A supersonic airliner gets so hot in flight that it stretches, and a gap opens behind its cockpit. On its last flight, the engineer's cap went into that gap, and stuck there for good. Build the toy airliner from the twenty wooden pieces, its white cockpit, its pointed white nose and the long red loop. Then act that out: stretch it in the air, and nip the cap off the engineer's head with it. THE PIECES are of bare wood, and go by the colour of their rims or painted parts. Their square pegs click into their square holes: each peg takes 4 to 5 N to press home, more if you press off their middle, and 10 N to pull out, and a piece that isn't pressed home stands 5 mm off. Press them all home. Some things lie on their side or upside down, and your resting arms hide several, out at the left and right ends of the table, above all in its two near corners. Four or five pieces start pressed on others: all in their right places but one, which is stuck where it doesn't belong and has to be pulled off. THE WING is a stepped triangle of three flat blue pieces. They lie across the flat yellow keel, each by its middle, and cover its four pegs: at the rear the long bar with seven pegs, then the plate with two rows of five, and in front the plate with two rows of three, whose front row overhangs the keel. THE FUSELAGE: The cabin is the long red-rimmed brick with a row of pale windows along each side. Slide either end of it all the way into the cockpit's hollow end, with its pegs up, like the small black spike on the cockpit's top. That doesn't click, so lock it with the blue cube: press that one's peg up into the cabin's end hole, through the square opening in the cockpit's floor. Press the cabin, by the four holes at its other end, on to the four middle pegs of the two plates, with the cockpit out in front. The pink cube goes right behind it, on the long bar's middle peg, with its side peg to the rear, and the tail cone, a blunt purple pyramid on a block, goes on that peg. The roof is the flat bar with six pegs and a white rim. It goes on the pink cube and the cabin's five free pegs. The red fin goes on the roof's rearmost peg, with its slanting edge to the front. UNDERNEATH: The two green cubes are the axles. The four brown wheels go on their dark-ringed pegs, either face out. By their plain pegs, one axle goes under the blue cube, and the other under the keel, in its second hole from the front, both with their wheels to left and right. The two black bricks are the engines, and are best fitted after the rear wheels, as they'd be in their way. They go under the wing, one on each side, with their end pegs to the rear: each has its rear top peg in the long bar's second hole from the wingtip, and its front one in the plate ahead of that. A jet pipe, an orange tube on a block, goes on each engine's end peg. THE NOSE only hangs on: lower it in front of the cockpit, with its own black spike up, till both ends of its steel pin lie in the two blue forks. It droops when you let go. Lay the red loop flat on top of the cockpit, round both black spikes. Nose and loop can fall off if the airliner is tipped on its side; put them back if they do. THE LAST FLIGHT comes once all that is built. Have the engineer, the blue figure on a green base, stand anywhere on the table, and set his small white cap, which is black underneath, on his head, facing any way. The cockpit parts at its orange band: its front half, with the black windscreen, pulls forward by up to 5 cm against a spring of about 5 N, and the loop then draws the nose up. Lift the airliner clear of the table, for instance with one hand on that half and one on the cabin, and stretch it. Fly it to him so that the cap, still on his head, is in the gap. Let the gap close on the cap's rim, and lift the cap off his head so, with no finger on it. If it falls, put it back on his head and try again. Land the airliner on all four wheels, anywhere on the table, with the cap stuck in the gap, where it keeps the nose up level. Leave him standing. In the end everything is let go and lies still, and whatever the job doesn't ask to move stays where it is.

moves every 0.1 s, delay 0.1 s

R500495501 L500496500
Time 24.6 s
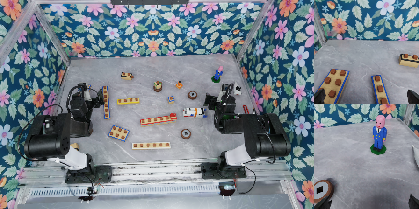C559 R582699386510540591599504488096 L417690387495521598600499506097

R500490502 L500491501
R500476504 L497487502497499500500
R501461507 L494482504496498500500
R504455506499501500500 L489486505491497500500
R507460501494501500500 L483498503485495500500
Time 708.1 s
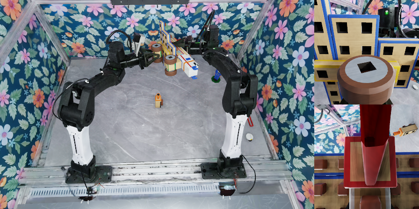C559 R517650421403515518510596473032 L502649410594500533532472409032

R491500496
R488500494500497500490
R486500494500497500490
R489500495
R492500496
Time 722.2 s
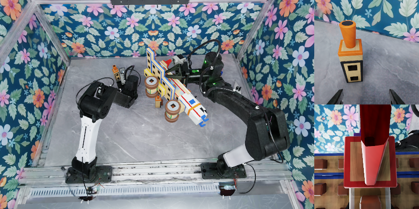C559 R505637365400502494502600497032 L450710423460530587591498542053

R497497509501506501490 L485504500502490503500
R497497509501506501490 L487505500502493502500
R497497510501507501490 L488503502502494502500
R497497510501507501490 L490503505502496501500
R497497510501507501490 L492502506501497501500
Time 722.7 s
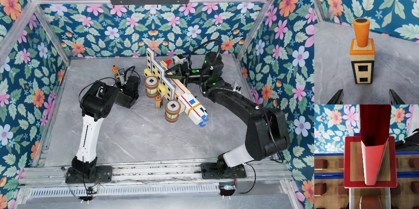C559 R505637365400502494502600497032 L447711423452527584587500549053

R497497510501507501490 L491501506
R497497510501507501490 L490501506
R498497510501506501490 L491502505
R498497510501507501490 L492503503
R498497510501507501490 L493503502
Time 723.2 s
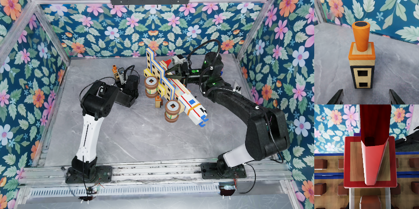C559 R505637365400502494502600497032 L446711425452526583586500550053

R498497510501506501490 L494503501
R498497510501506501490 L494503501
R498497509501506501490 L494502502
R498497510501506501490 L494503502
R498497510501506501490 L494502502
R498497510501506501490 L494503501
R498497510501506501490 L494503501
R498497510501506501490 L494502501
R498497509500506501490 L493502501
R499497507500505501490 L493502501
R499498505500503501490 L494503501
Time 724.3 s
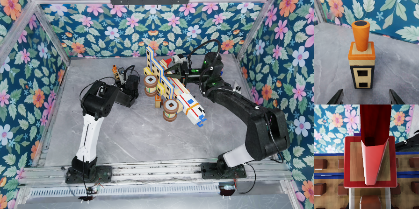C559 R505637367400502498502600498032 L446711425451526583586500550053

R499498503 L494503501
R499499502 L494502501
R499500502 L494502501
R500500502 L494503501
R500500502 L494503501
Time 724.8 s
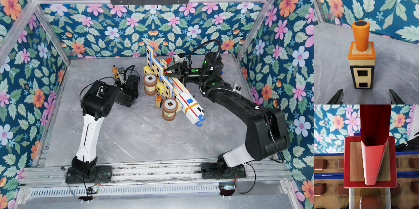C559 R505636367400501499501600498032 L446711425451526583586501550053

R500500502 L494502501
R500500502 L494502501
R500500502 L493502501
R500500502 L493502501
R500500502 L494503501
R500500502 L494502501
L494502501
L494503501
L494502501
L493502501
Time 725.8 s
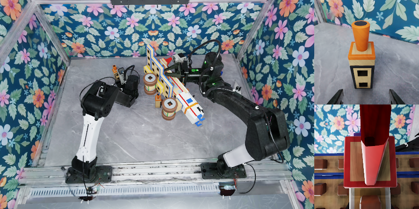C559 R505636367400501500501600498032 L446711425451526583586501550053

L493502501
L489507508499498501500
L486510513497498501500
L486510514497499501500
L487510512497500501500
L490510511497500501500
L492510509497501501500
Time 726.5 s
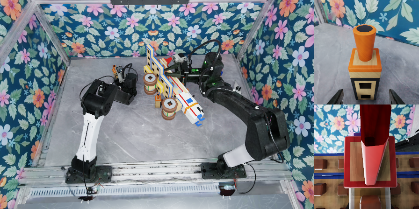C559 R505636367400501500501600498032 L443712429450526582585501552053

L493507508498500500500
L492503506500500500500
L493503507
L493504508
L493505508
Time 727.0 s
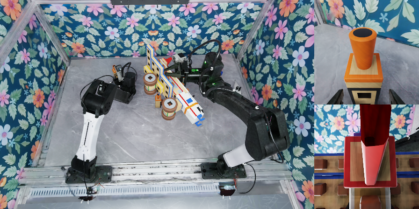C559 R505636367400501500501600498032 L441713431450526582585501552053

L493504507
L494504505
L495504505
L496503504
L496503504
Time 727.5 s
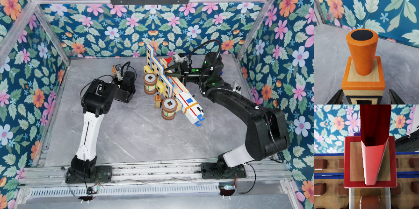C559 R505636367400501500501600498032 L441713432450526582585501552053

L495503503
L495503503
L495504503
L495504503
L495504503
L495503503
L495503503
L496502502
L498502502
L498501502
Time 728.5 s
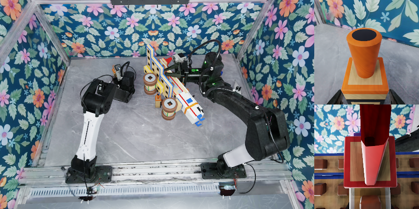C559 R505636367400501500501600498032 L440714433450526582585501552053

L498501502
L498501502
L498501502
L498501502
L498501501
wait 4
L500501500500500500460
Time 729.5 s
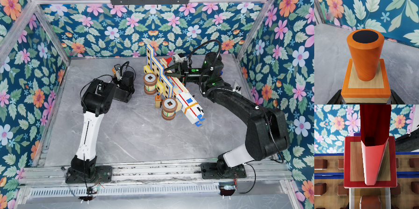C559 R505636367400501500501600498032 L439714433450526582586501552053

L500501500500500500460
L500501500500500500466
L500501500499500500469
L500501499499500500469
L500501500499500500469
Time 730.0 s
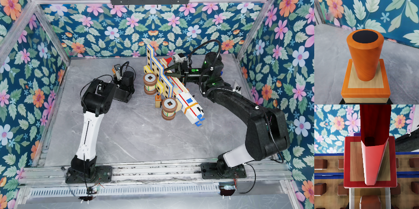C559 R505636367400501500501600498032 L439714433450526582586501552032

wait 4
R502500492 L501487502502500499490
R505500484 L502474504504500498490
R505498476 L501464503504500498490
R504491470502501500490 L501455503504500498490
R501487475503500501490 L503445500505502495490
R500491482 L505438497506503492490
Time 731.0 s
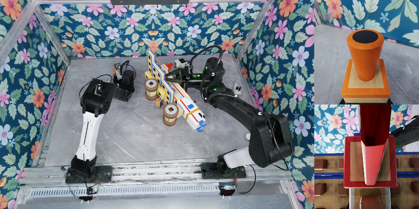C559 R506638361400501500501600496032 L440711434450528582586502551032

R499497492 L505439492508506488490
R498501497 L503447487508507485490
R498498498 L506457483508510481490
R499496498 L511462482509513479490
R500496498 L515463479510515477490
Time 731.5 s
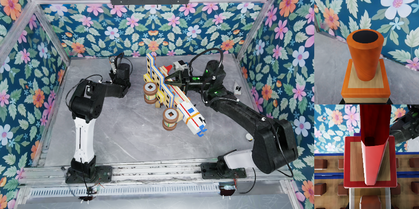C559 R505637358400501499501600497032 L441695431461528588589486544032

R501496498 L519460478512516475490
R501496498 L520457476513516474490
R501496498 L521455474513516474490
R501496498 L521456471512516474490
R501496498 L521457469511516474490
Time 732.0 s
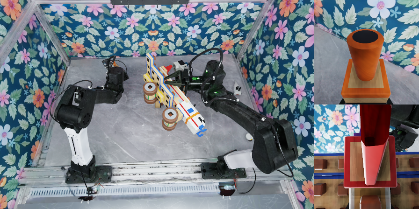C559 R505637358400501499501600497032 L447688421485530594588461526032

R501496498 L521459466510517474490
R501496498 L521461464509517474490
R500497498 L521464461508518474490
L521465459507518475490
L521466457506519475490
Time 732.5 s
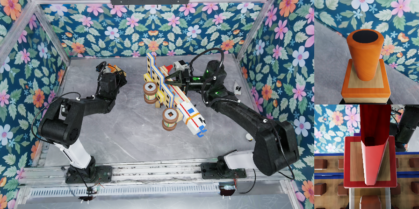C559 R505637357400501500501600497032 L453681408511527596577437509032

L522467456506519475490
L524466458505520476490
L525466460504521476490
L526466463502521477490
L526469464499521478490
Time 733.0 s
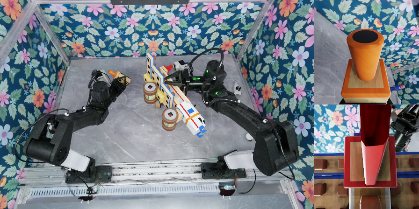C559 R505637357400501500501600497032 L460675393538520590558419494032

L527469464498522479490
L526470462497522480490
L524472460496522481490
L523474457495523482490
L521475455494524483490
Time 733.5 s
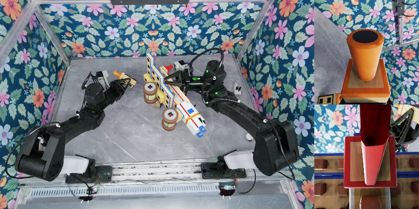C559 R505637357400501500501600497032 L469665382562511578534407486032

L520475453493524484490
L518476451492524485490
L517477448491525486490
L515480446490525488490
L513483445490526489490
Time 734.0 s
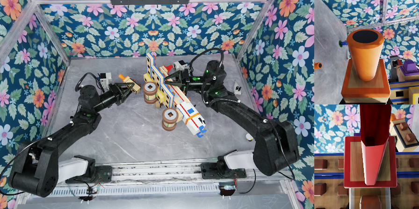C559 R505637357400501500501600497032 L476656368582503558512402488032

L509489458492519492490
L510488464494517494490
L512486469496516495490
L513483470498515495490
L514485478498513496490
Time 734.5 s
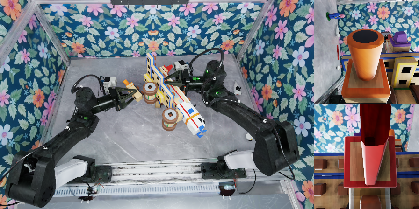C559 R505637357400501500501600497032 L480653356592500539502400496032

L515487485499510496490
L514489491500508497490
L511493496501505498490
L508493497502502498490
L506492497504501498490
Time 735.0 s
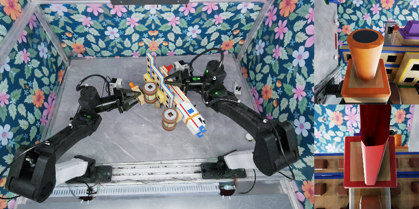C559 R505637357400501500501600497032 L484654354595502530501400504032

L505492498504500498490
L505491499504499498490
L505490500505499498490
L505488499505500498490
L504487499505500498490
